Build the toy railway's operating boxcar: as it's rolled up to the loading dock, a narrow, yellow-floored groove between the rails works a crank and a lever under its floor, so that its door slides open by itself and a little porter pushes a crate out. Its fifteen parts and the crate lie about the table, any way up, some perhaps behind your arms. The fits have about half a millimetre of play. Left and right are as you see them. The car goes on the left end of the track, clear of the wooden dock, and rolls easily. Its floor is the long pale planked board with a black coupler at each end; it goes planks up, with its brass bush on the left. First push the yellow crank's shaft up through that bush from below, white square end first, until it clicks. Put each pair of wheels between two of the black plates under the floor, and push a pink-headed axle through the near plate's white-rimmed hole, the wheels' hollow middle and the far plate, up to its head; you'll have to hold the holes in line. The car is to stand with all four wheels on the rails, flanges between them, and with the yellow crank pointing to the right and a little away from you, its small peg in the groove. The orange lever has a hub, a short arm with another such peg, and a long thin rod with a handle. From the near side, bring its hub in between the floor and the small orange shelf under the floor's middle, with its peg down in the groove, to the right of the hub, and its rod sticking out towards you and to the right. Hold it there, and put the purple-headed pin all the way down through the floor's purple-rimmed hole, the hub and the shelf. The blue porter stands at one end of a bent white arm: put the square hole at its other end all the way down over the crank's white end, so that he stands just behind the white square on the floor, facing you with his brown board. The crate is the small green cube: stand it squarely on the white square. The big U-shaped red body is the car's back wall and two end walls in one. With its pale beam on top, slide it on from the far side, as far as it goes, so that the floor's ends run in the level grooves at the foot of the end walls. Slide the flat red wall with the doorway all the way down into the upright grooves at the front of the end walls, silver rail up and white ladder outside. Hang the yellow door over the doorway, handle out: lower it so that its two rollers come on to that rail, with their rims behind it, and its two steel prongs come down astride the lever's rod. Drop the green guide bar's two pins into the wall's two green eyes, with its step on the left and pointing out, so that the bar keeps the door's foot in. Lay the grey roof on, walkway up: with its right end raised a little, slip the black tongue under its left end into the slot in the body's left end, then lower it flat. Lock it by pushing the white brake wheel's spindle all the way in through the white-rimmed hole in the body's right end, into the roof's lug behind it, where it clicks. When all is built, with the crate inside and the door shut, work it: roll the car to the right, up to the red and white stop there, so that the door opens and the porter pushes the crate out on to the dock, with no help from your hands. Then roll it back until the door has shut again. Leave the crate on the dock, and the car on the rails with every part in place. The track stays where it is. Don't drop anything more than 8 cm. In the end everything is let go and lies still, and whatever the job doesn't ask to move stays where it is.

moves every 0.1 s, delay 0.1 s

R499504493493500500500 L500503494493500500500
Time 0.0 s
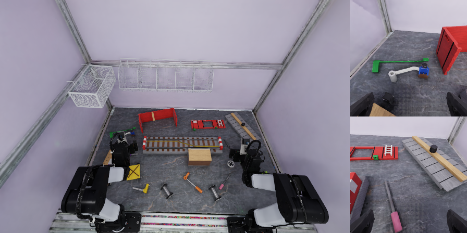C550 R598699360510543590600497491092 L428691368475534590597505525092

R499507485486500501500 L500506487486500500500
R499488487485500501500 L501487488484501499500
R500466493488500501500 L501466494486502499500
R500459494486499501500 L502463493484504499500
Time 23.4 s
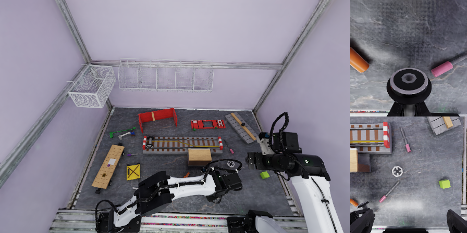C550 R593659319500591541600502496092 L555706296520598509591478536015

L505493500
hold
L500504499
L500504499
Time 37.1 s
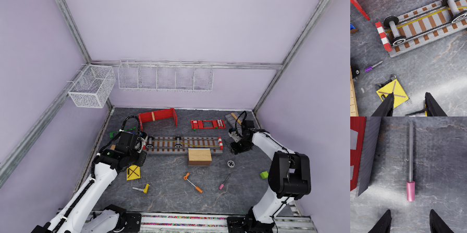C550 R593707354494599516596502528049 L462675334519586547593500463039

R497521513504500500500
R498517509502500500500
R498508507
R498502508
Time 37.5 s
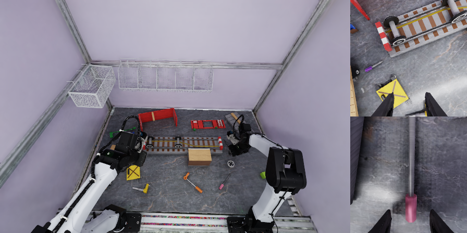C550 R593715355493599515596502528049 L462675334519586547593500463039

R498500507503500500500
R498500507503500501500
R498500507
R498501507
R498500507
R498500507
R500491499500500500500
R503483491497501500500
R503473492499501500500
R502463495501500500500
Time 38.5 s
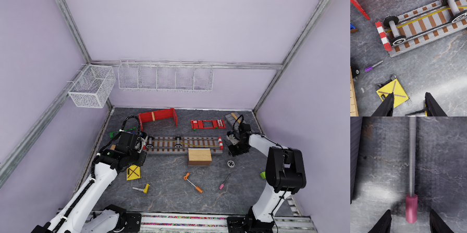C550 R593715353493599511596504528049 L462675334518587546593500463039

R501458505506500500500
R502458513509500500500
R502468513508500500500
R502478509506500500500
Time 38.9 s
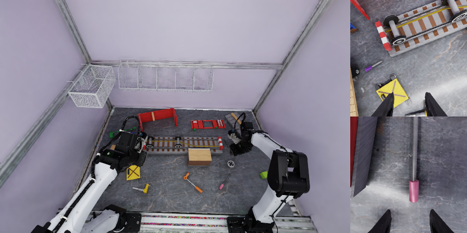C550 R593708353493599513596503528049 L462675333518587546593500463039

R502483507505500500500
R502483507505500500500
R502483508506500500500
R502483508506500500500
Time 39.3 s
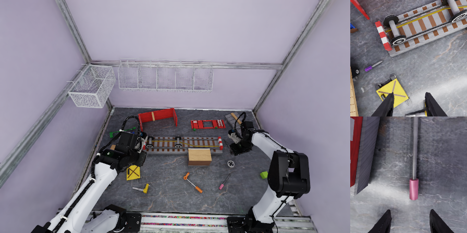C550 R593707352493599512596503529049 L462675333518587546593500463039

R502484508505501500500
R501488507504501500500
R501494505
hold
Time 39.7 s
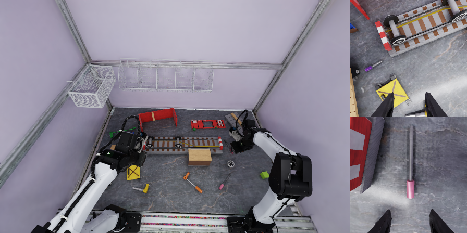C550 R593703354493598517596501529049 L462675333518587546593500463039

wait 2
R499507504501500500500
R497512508503500500500
R497518508
R497524506500500500500
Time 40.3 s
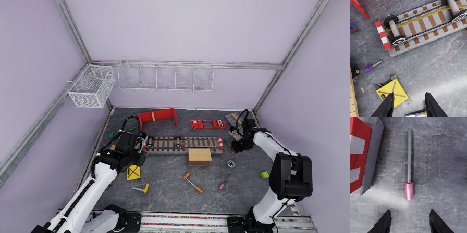C550 R594703356494598520596501529049 L462675333518587546593500463039

R496529501
R496531500497500501500
R496532498497500501500
R496531498497500501500
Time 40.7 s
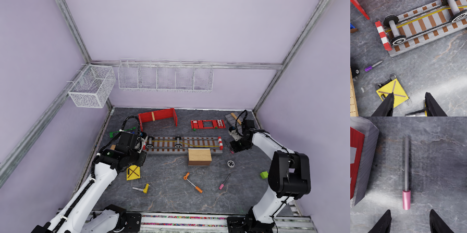C550 R594707358494597522596500529049 L462675333518587546593500463039

R495530497496500500500
R495528496495500500500
R496524494495500500500
R497520494496501500500
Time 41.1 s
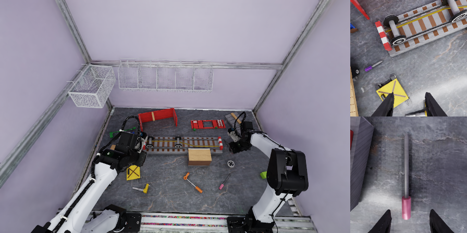C550 R594711359493598521596501529049 L462675333518587546593500463039

R497517494497501500500
R497517493496501500500
R497517493496500500500
R497516493496500500500
